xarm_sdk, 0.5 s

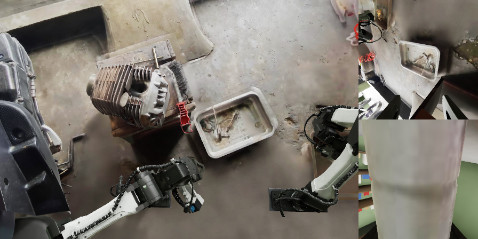R 156 -529 255, -54 -83 -16, 84 -51 -20, 68. L 95 100 365, 21 -56 -80, -34 73 -60, 54. Camera 74 142 1228, 22 2 -98, 3 -100 -1
right.set_servo_cartesian([156.1, -529.4, 255.2, -127.5, 75.2, 110.3])
right.set_gripper_position(618)
left.set_servo_cartesian([95.2, 100.4, 365.2, -143.3, -2.0, -156.7])
left.set_gripper_position(491)

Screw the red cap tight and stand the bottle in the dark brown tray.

right.set_servo_cartesian([101.7, -574.6, 233.9, -172.2, 77.0, 48.0])
right.set_gripper_position(260)
left.set_servo_cartesian([90.5, 101.3, 365.0, -143.6, -2.9, -157.7])
left.set_gripper_position(501)
